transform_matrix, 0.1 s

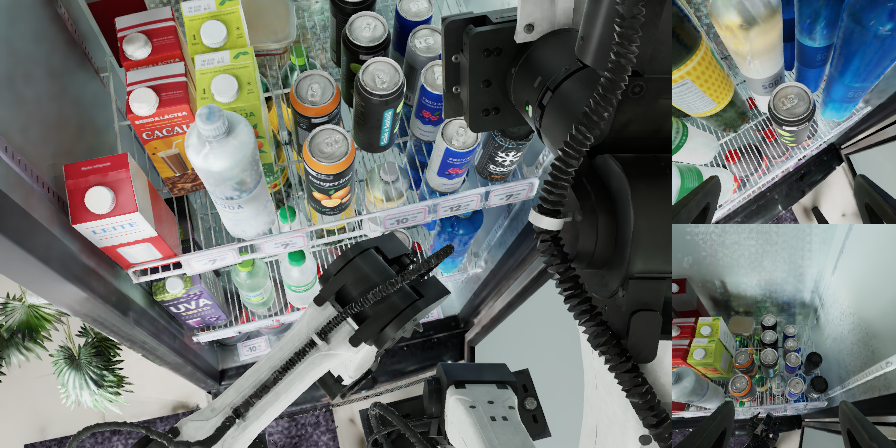R 240 -199 848, 84 -9 -54, -8 -100 5, 74. L 243 -151 207, 68 -38 -63, -53 -84 -5, 94. Camera -17 -15 1210, 35 -8 -93, -23 -97 0
right matrix: 0.541 -0.076 0.837 0.240 0.000 -0.996 -0.091 -0.199 0.841 0.049 -0.539 0.848; gripper: 0.074
left matrix: 0.510 -0.533 0.675 0.243 -0.372 -0.845 -0.385 -0.151 0.775 -0.055 -0.629 0.207; gripper: 0.094

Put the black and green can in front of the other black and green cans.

right matrix: 0.541 -0.076 0.837 0.240 -0.001 -0.996 -0.090 -0.199 0.841 0.047 -0.539 0.848; gripper: 0.075
left matrix: 0.550 -0.427 0.718 0.251 -0.328 -0.901 -0.284 -0.150 0.768 -0.079 -0.636 0.175
